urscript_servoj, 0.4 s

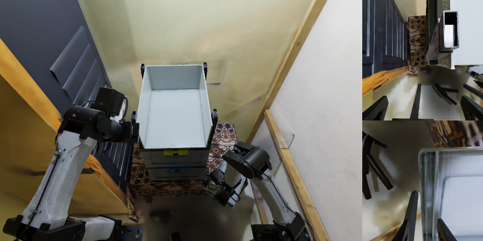R joints 40 142 45 9 -2 -17, 202 -145 47, 0 5 -100, 83 -55 -3, 38. L joints -15 78 98 -84 -8 -14, 277 267 558, 45 2 -89, 1 -100 -2, 95. Camera -94 55 1103, 62 1 -78, 0 -100 -1
servoj([0.6910, 2.4793, 0.7863, 0.1581, -0.0357, -0.3018]) # right
rq_move(154) # right
servoj([-0.2687, 1.3616, 1.7030, -1.4629, -0.1347, -0.2440]) # left
rq_move(0) # left

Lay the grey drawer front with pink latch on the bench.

servoj([0.6975, 2.5546, 0.8092, 0.2320, -0.0302, -0.3028]) # right
rq_move(153) # right
